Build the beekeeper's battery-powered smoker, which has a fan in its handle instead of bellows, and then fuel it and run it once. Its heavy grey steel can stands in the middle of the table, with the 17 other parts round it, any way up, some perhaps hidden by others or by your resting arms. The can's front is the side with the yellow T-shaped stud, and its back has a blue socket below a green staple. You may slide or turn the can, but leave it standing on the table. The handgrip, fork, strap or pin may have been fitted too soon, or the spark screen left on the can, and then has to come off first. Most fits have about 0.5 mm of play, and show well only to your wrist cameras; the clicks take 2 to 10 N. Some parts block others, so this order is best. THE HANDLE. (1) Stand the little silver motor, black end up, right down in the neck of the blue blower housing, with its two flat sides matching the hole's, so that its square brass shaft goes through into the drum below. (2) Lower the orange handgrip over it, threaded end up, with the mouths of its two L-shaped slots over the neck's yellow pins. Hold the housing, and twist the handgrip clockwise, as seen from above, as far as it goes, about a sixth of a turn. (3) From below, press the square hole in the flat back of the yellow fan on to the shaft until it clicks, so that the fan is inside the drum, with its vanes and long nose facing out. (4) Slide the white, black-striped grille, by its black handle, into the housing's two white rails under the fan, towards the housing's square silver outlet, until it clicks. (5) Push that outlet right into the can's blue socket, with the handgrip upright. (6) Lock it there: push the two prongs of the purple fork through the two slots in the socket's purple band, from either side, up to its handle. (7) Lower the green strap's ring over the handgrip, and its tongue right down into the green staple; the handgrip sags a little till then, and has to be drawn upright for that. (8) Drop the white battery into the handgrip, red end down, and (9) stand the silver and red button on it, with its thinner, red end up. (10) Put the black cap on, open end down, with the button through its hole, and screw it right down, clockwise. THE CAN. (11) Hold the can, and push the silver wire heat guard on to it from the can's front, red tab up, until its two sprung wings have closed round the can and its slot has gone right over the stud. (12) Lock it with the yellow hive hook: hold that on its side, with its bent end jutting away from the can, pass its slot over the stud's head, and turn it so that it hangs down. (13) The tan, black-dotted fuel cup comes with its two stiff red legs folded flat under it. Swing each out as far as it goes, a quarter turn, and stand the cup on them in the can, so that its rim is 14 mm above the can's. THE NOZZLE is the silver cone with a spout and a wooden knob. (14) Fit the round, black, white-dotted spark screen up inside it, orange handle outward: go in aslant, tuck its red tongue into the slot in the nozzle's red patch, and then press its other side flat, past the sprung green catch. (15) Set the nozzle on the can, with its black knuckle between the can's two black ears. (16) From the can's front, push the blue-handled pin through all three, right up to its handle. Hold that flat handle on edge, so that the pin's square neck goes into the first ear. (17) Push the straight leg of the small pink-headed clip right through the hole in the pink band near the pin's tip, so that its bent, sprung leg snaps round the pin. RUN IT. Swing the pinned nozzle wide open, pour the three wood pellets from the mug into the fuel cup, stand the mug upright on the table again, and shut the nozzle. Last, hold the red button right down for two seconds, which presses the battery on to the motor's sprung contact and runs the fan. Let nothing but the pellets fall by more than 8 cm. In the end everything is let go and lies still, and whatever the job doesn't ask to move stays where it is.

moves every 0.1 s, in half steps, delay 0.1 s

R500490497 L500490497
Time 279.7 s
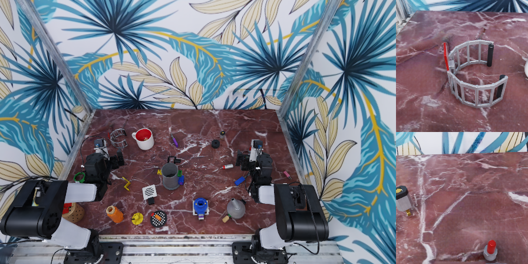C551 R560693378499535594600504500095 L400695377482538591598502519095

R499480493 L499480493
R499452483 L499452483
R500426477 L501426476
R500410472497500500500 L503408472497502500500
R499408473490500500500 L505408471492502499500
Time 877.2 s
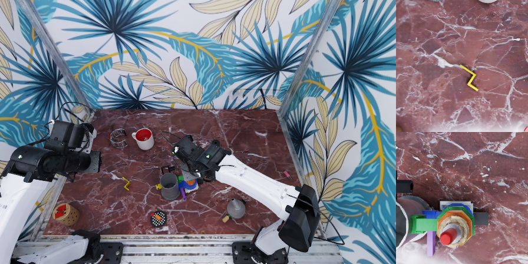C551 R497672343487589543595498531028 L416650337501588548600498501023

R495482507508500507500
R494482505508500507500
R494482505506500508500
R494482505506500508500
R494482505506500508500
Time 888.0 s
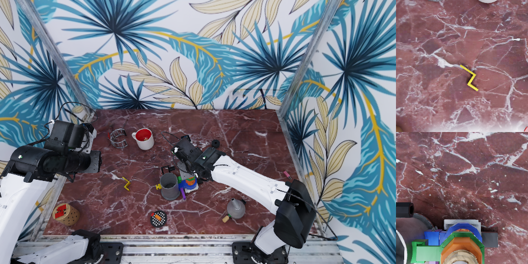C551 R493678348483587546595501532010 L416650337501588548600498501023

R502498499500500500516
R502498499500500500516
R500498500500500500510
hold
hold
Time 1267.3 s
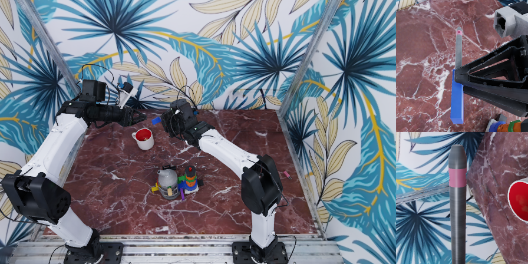C551 R464653391437545564522589459020 L450643382574556537564459435026

R495478504505498506490 L499506498
R496488501 L499506498
R497492500 L499506498
R499494498 L500504500
hold
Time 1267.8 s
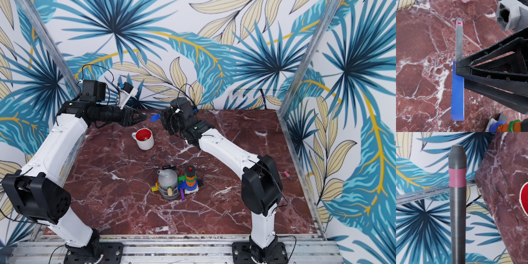C551 R463650392436541565520590462020 L451644382574556537564458435026

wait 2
L508508501500502500500
L515512503
L523516507
L524516511
L516510513
L510508515
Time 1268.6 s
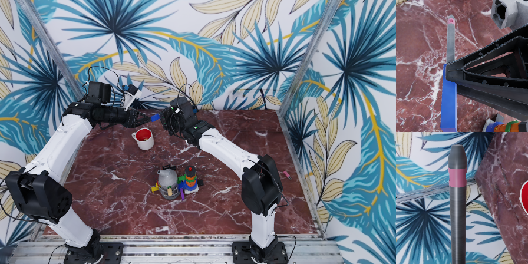C551 R463650392435541564520590462020 L454646382575556534562457434026

L508508517
L508510517
L510512515
L508514517503496503500
L508514517503496503500
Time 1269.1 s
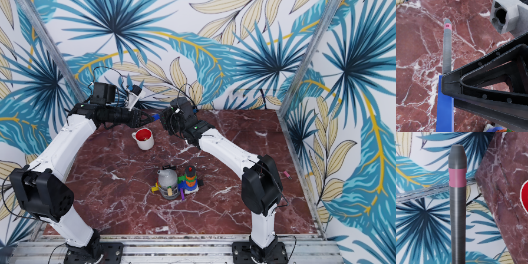C551 R463650392435541564520590462020 L457647383576555534561457434026

L504510515503496503500
L500506513503494503500
L498504510503494503500
L496502508504494505500
L496502508504496505500
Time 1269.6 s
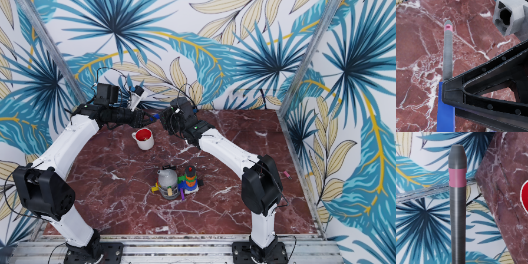C551 R463650392435541564520590462020 L459649384576555534561456434026

L495500507504496505500
L495500507503496503500
L495500507503496503500
L495500507503496503500
L495500507504496505500
L495500507504496505500
L495500507
L497498505
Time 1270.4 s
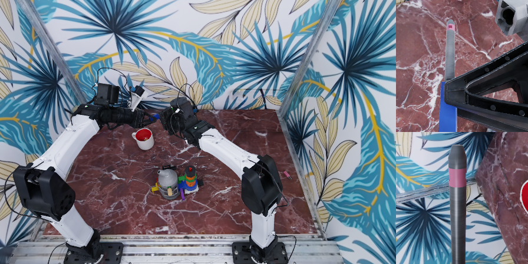C551 R463650392435541564520590462020 L459649384576556535562457435026

L497498505
L497498505
L497498505
L498498504
L497498505
L498498504
L497498505
L497498505
L498498504
L501500507
L505500509
L505502509
L502500509
L499498508503496503500
L498498507503496503500
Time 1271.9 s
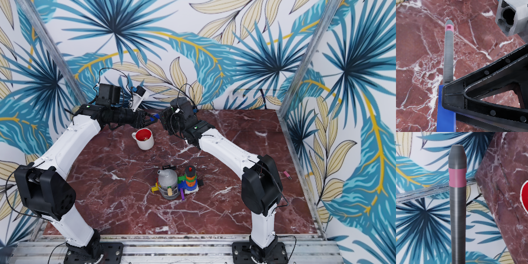C551 R463650392435541564520590462020 L459650385575556535562457434026

L498498507
L498498507
L498496507
L498498507
L497496505
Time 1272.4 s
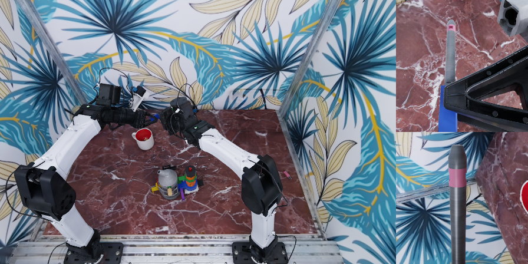C551 R463650392435541564520590462020 L459650385575556535563457435026

L498496504
L498496504
L498496504
L498496504
L498496504
L498496504
L500496503
L500496503
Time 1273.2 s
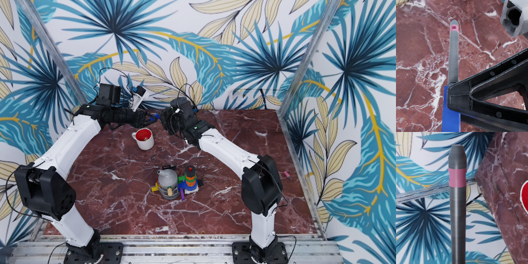C551 R463650392435541564520590462020 L459650385574557536564458435026

L501496502
L501496502
L501496502
L500496500
L500496500
L500496500
L500496500502500499474
L500496500502500499474
L500496500502500499490
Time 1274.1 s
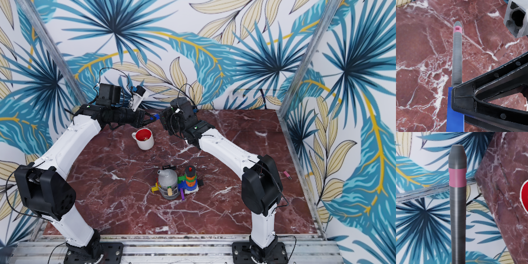C551 R463650392435541564520590462020 L459650386573557537564459436010

L503496497500502497491
L503496497500502497491
L503496497500502497491
L503496497
L503496497
L503496497
L503494497
L502496499
L503496497
L503496497
L503496497
L503496497
L503496497
L503496497
L503496497
L502496499
R500500500500500500514 L502496499
R500500500500500500508 L502496499
R500500500500500500505
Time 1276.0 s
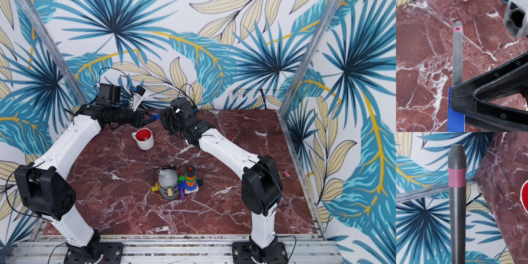C551 R463650392435541564519591462025 L459650386574556537564458435010

hold
hold
L496502501
L496502501
L496502501
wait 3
R505500496
R510496490
R521492475499498498500
R528486462500496497500
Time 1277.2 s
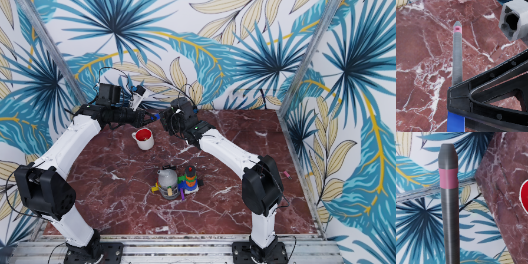C551 R463650391435541564520590462028 L460650386575556536563458435010

R533496440497484490500
R532510422492472481500
R527540403486454470500
R524568390483442460500
R521590383478436454500
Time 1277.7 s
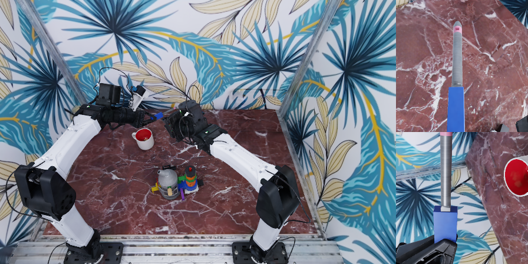C551 R469648378430546554530588464028 L459650386574556536563458435010

R520600378477432452500
R521594383478434454500 L494510489504502502491
R522582387479438458500 L488520479507506502491
R519568397483444463500 L472544453513514503491
R518556408485448469500 L459552433523522502491
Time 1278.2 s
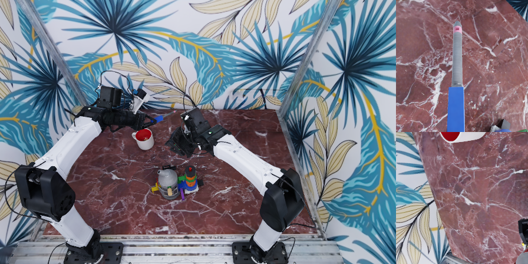C551 R473662359431569522563572471028 L459655383574558534563458435010

R510546417486452473500 L445558416534532501491
R508542424487456474500 L443560407541538500491
R505542437487462477500 L446566405546544499491
R506546444487468477500 L449568402546546499491
R504540458488474482500 L454564408544546498491
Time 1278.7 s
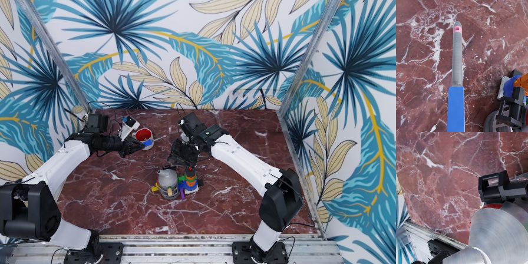C551 R475667347438578504577562484027 L447671367575558530556467424010

R504532466489480486500 L460560412542546497491
R501522479490486490500 L470548419537542495491
R497516484492490493500 L476542422532538495491
R496514488493492495500 L482536430526532494491
R494514489493494495500 L486532434521528494491
